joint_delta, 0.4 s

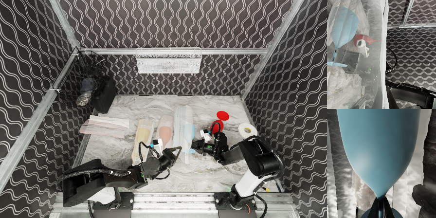R joints 13 99 21 44 -49 56, 287 -107 55, 36 86 -37, -2 -38 -92, 9. L joints -67 79 19 57 -17 -88, 200 -22 192, 66 -75 -5, 0 -7 100, 3. Camera -120 56 908, 63 0 -78, 0 -100 0

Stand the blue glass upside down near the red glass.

R500504498497513500491 L519313610115499546497
